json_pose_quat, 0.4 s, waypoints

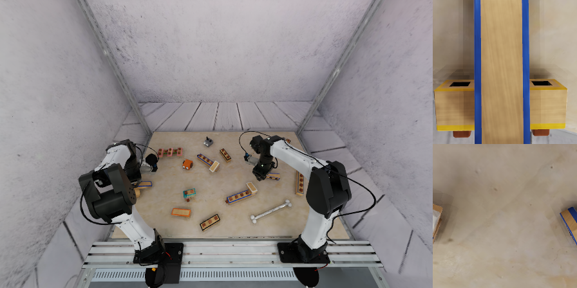R 324 -182 102, -5 -10 -99, 73 -69 3, 56. L 293 488 95, -15 22 -96, -88 -47 3, 57. Camera -43 62 784, 65 0 -76, 0 -100 0
{"right": {"position": [0.324, -0.182, 0.102], "rotation": [0.036, 0.918, 0.394, -0.043], "gripper": 0.056}, "left": {"position": [0.293, 0.488, 0.095], "rotation": [0.057, -0.849, 0.510, 0.123], "gripper": 0.057}}

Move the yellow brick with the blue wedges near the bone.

{"right": {"position": [0.366, -0.229, 0.080], "rotation": [0.074, 0.802, 0.585, -0.095], "gripper": 0.057}}
